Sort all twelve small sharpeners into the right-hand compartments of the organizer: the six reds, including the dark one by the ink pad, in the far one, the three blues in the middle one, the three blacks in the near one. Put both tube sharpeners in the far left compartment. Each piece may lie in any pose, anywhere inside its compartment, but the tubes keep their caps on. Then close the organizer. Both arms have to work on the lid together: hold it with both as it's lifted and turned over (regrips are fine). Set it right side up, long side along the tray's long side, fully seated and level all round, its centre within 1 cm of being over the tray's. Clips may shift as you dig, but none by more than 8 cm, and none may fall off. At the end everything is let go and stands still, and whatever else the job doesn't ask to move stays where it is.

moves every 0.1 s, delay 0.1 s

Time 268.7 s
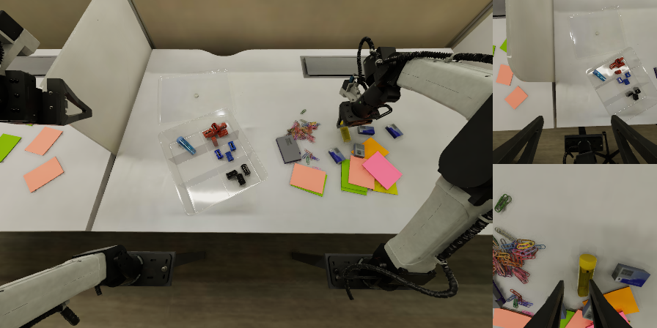C565 R577632346495599511599503511035 L415570304504588546600498494094

R510492504501502497500
R510492504501502497500
R510492504501502497500
R510492504501502497500
R510492505501502497500
R509494504501501497500
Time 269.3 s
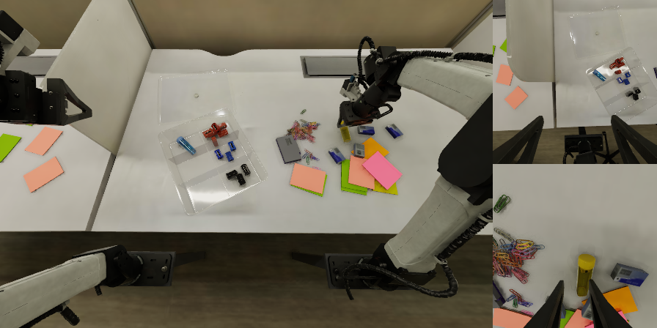C565 R577632346496599512599503510035 L415570304504588546600498494094

R506497502
R503500500
R502500500
R502500500
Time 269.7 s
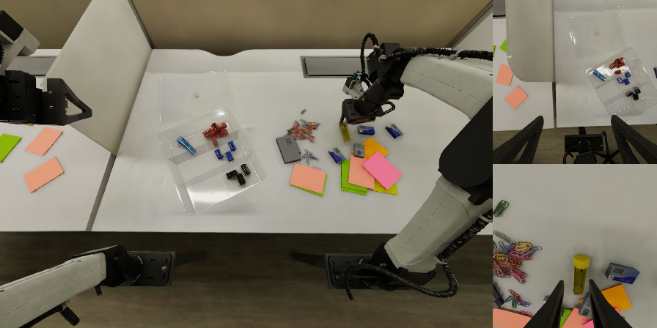C565 R579631347497599512600501510035 L415570304504588546600498494094

R502500500
R502500500
R502500500
R502500500
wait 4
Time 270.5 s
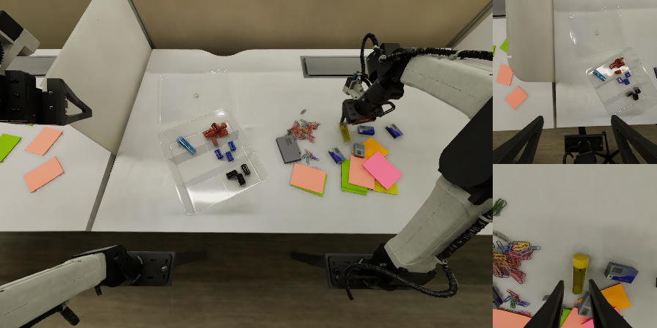C565 R579631347498599512600501510035 L415570304504588546600498494094

R503506503499504501500
R506512504498508502500
R508518504497508502500
R507520502496507502500
R503517502497505501500
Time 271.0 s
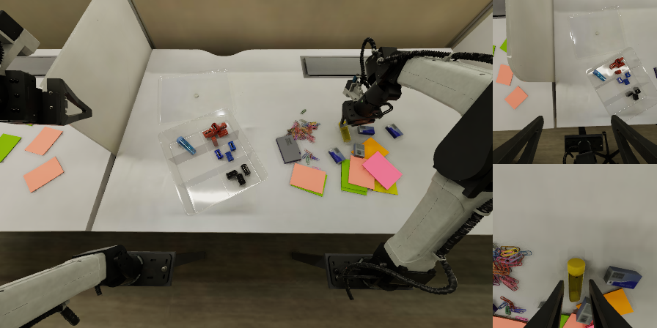C565 R581635347498600509600501506035 L415570304504588546600498494094

R500514503498504501500
R499510503499503501500
R498508503499503501500
R498504503
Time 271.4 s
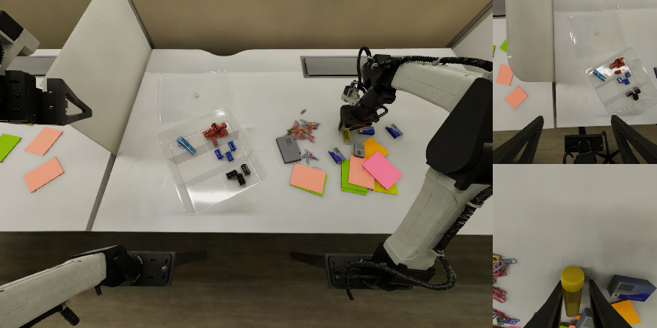C565 R582640347498600505600502504035 L415570304504588546600498494094

R499502503
R498501501500503501479
R498501501500502501479
R498501501500502501488
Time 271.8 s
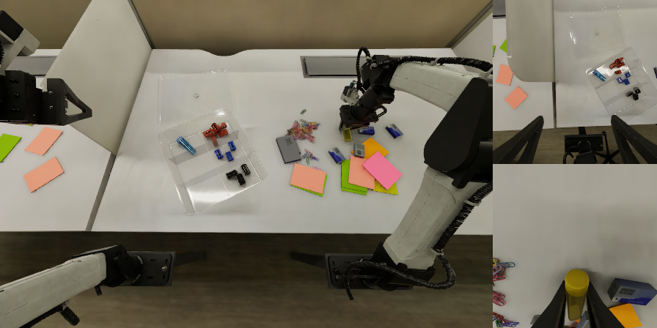C565 R582640348498600505600502504025 L415570304504588546600498494094

R498501500500502501490
R498501500500502501490
R498501500500502501490
R498484500504502500490
R498466501508502500490
R498449501513502500490
R499434501517502499490
R498433499517502500490
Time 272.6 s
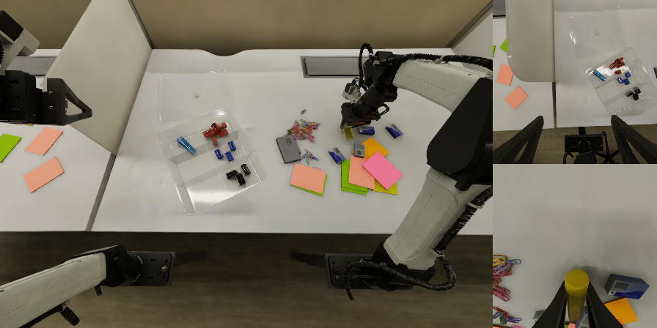C565 R582635349498600509600501504024 L415570304504588546600498494094

R498443498514502500490
R498466495508502500490
R498484493504502501490
R498490494502502501490
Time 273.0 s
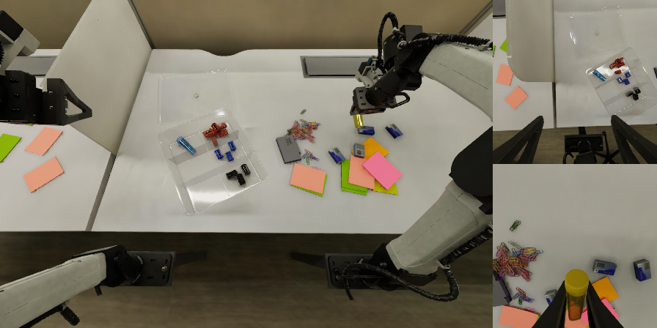C565 R582621350499598522600500504024 L415570304504588546600498494094

R498490494502502501490
R498489495503502501490
R498489496503502501490
R498489496503502501490
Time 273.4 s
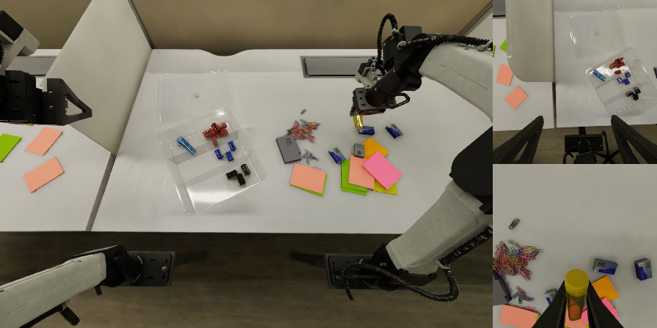C565 R582621349499598521600500504024 L415570304504588546600498494094

R498489496503502501490
R498489496503502501490
R498489496503502501490
R498489497503502501490
R498490499503501501490
R498494500
R498499500
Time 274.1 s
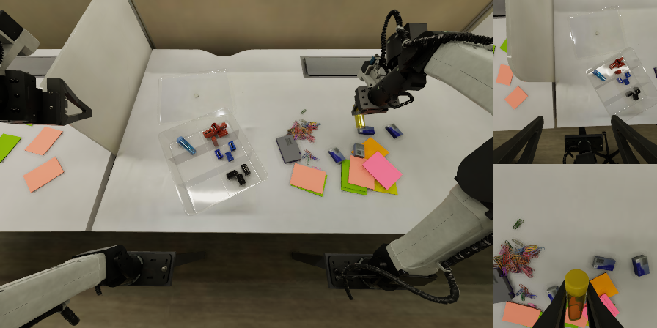C565 R582618349499597523600500503024 L415570304504588546600498494094

hold
hold
hold
hold
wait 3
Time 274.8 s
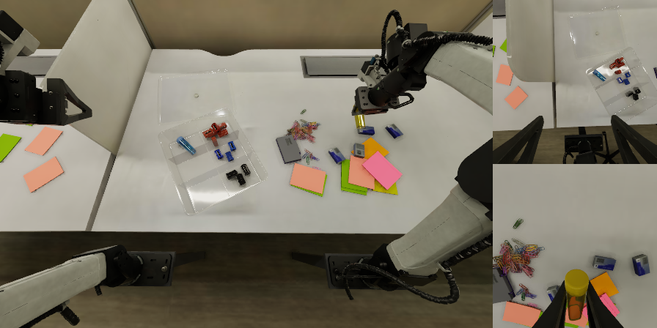C565 R582619348499597522600500502024 L415570304504588546600498494094

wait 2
R488497499502498500490
R475495499503496501490
R463493499505494501490
R453491503507492502490
R451491505508492502490
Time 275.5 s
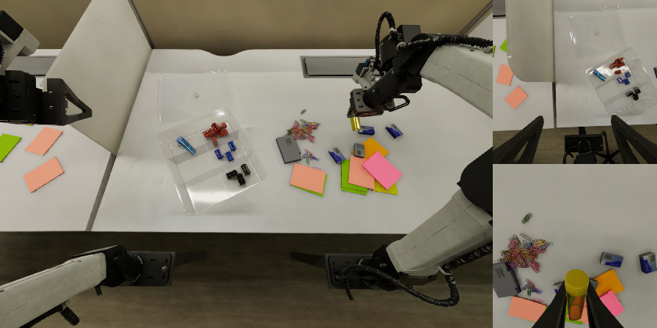C565 R575618345498597522600501506024 L415570304504588546600498494094

R453491507508493503490
R454491508508493503490
R453492508509493503490
R464493508508494503490
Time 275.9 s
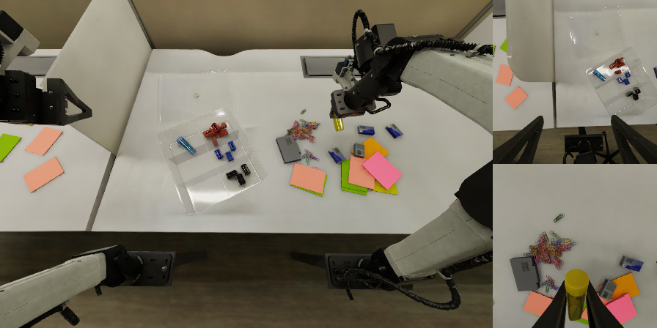C565 R561616344494596526599502515024 L415570304504588546600498494094

R463494508508494503490
R461493509508494504490
R453493508509492504490
R460494507508493503490
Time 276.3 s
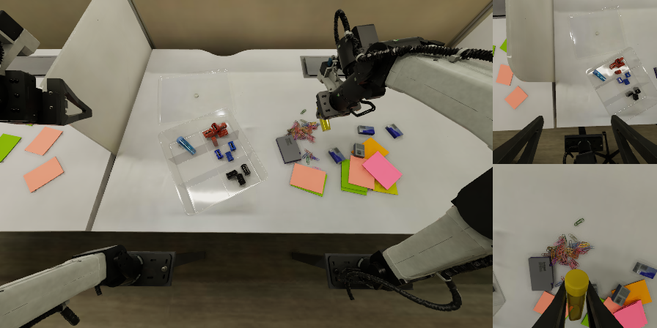C565 R550615343491595529598503522024 L415570304504588546600498494094

R460494507509493504490
R460494508509493504490
R453494508510492504490
R460494509509493504490
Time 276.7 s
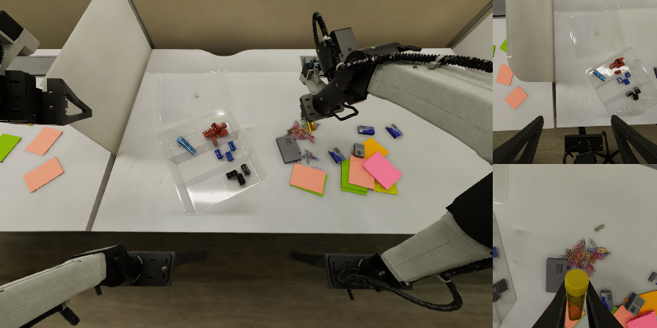C565 R538614341486594532595504530024 L415570304504588546600498494094

R459495509509493504490
R459496509509493504490
R452496508509491505490
R458498508508492504490
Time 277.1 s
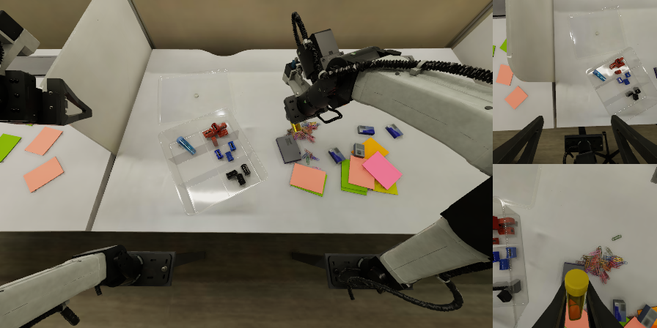C565 R526613340481592535592505538024 L415570304504588546600498494094

R458499510508493504490
R456500511508493504490
R448501511509491504490
R455502513508492504490
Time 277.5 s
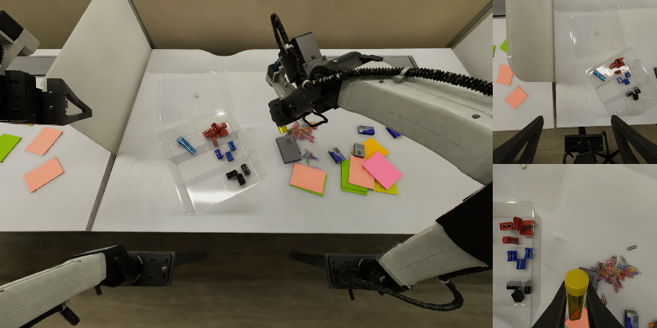C565 R515611338475589537589505546024 L415570304504588546600498494094

R453502515508492504490
R452501517509493504490
R444499516510491505490
R451500514509492504490
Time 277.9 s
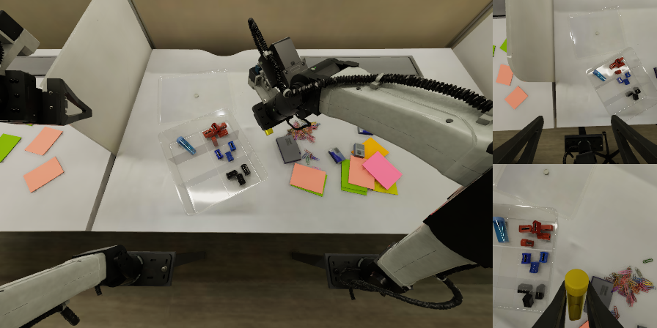C565 R503612337470587538584505554024 L415570304504588546600498494094

R452501514509492504490
R451500515509492504490
R444500515510491504490
R452501514510492504490
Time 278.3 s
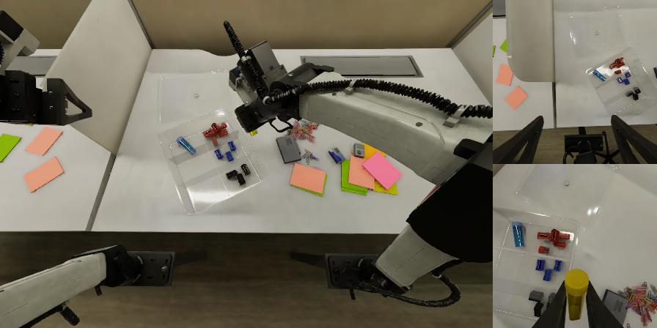C565 R492611336465585539580505560024 L415570304504588546600498494094

R452501512510492504490
R451501513510491503490
R443501514511490504490
R451502513510491503490
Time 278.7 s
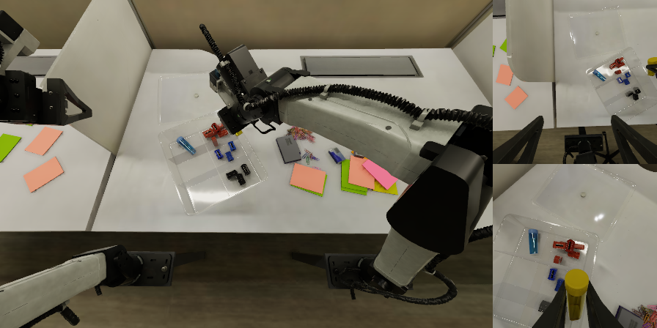C565 R480611335459582540575505566024 L415570304504588546600498494094

R451503510510491503490
R450503511510491503490
R443502511511490504490
R452504510510491503490
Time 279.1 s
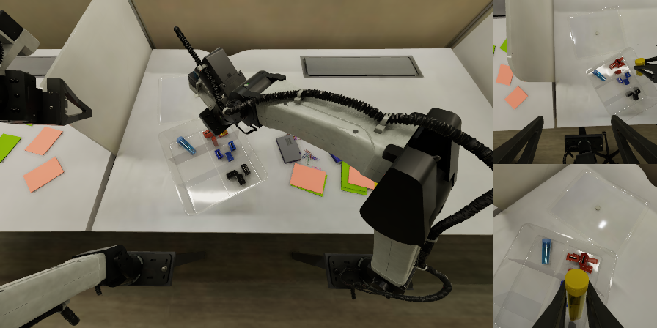C565 R468610335454579540569504573024 L415570304504588546600498494094

R452508508509491503490
R450510508509491503490
R445511509509491503490
R449525505507491501490
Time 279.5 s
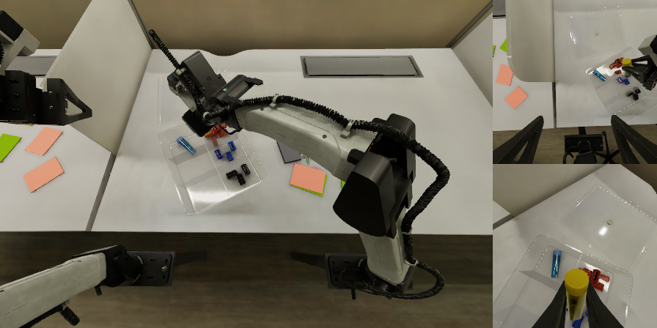C565 R456610335449576540563502578024 L415570304504588546600498494094

R456538503505492499490
R468541503503494497490
R478545505502496496490
R485543505501497496490
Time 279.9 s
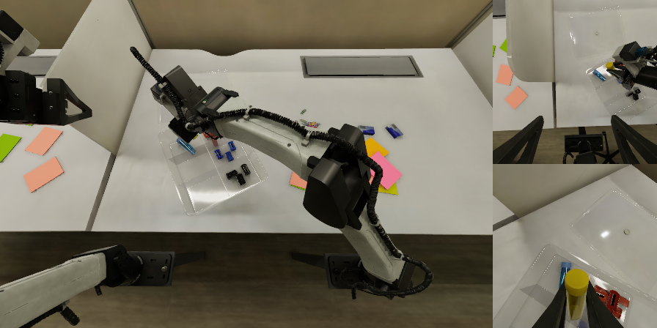C565 R445618334447576538558500582024 L415570304504588546600498494094

R488541504501497496490
R488533505501497497490
R489531504502497497490
R490529504501498498490
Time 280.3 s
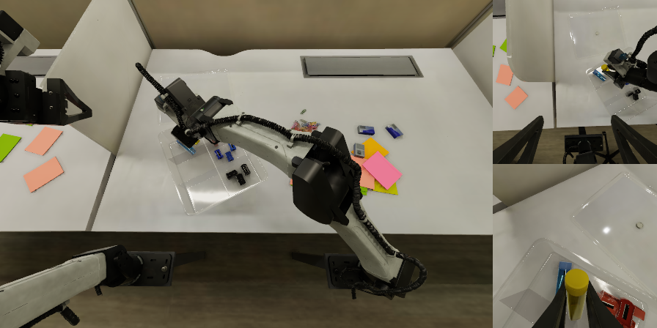C565 R445626334449578536557500582024 L415570304504588546600498494094

R491529503501498498490
R491528503501498498490
R490517503503498499490
R489504504504498501490
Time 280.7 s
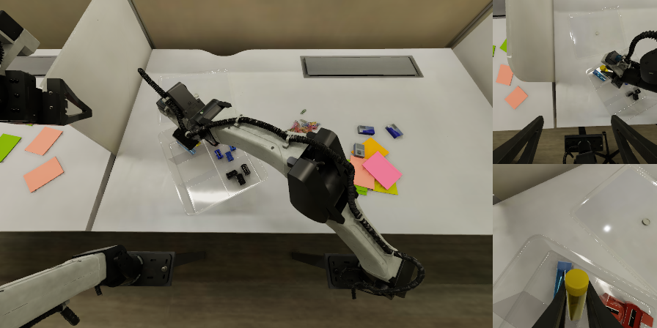C565 R445630334451580535557500582024 L415570304504588546600498494094

R489502504504498501490
R489503504504498501490
R489503504504498501490
R490505504504498501490
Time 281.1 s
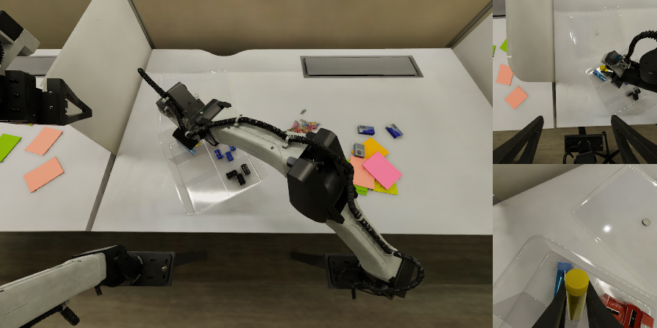C565 R445629334450579535557499582024 L415570304504588546600498494094

R490505504504498501490
R490505503504498501490
R490505503504498501490
R490505503504498501490
R490505503504498501490
R490505503504498501490
R490505504503498501490
R491505504503499501490
R494505504
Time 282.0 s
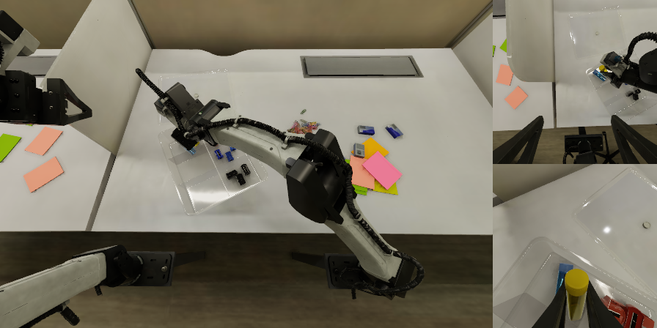C565 R443629334449579535556499583024 L415570304504588546600498494094

R497506504
R497506504
R497506504
R497506504
R498506504
R498507504
R497507504
R498507504
R498507503
R498507503
R498507504501500500514
R498507503501500500509
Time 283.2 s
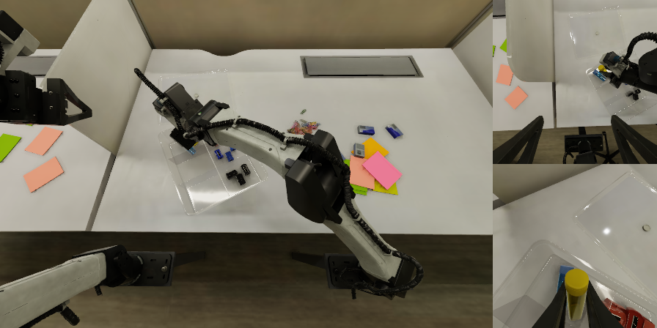C565 R443629334449578536555498583026 L415570304504588546600498494094

R498507503501500500506
R498507503
R498508503
R498508503
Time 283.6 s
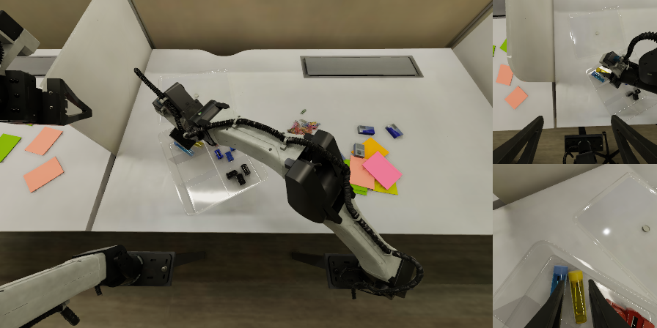C565 R442629334449578536555498583034 L415570304504588546600498494094

R499508503
R498497503502500501500 L500504506501500500460
R498487503503500502500 L499508513503499500460
R498473503504500504500 L498516525506498500460
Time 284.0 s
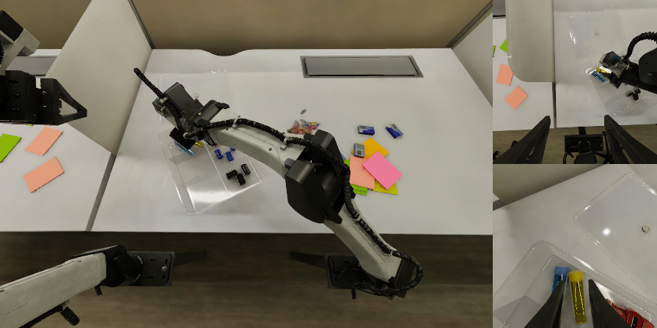C565 R442628334448578536555498583034 L414570305504588546600498494065

R499459503505501506500 L497521536508497500477
R498457503505501506500 L498514533509497501487
R500450504506501507500 L498512538511497501500
R502446505507501508500 L497515543512496501500
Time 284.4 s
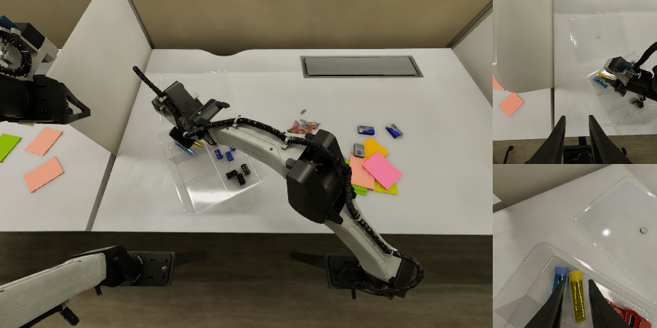C565 R442627335448577537555498583034 L414577311504587550600498495032

R503444506507502508500 L496520546512495501500
R510450513507504508500 L496522549512495501500
R517460520506506508500 L495521552513495501500
R522469524506507507500 L495518550514495502500
